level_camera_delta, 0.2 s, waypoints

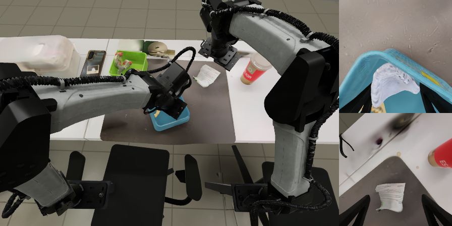R 201 456 429, 27 92 28, 75 -2 -66, 94. L 11 521 261, 22 93 30, 80 0 -60, 77. Camera 546, 1 92 40, 100 -1 0

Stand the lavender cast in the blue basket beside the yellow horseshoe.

R500500500500500500501 L495464494498500503499
